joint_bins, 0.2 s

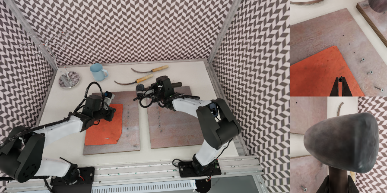R joints 25 97 54 9 -5 -79, 421 -91 122, 70 43 -58, 61 7 79, 24. L joints -26 83 36 3 10 -4, 320 120 77, 54 -46 -71, -49 -85 17, 5. Camera -97 -43 847, 54 -2 -84, -5 -100 -1

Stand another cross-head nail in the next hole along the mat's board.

128 128 128 128 128 128 0 120 154 123 158 129 136 0
